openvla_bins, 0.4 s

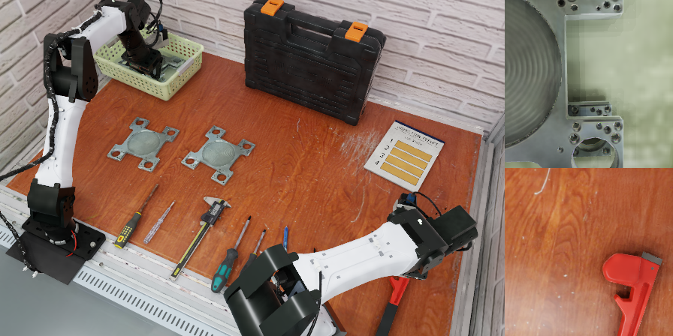R 273 175 819, 10 22 97, 97 20 -15, 55. L -307 -286 1249, 13 43 89, 86 40 -32, 44. Camera 882, 0 -60 -80

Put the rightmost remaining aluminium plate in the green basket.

128 128 128 128 128 128 156 129 128 128 128 127 128 0
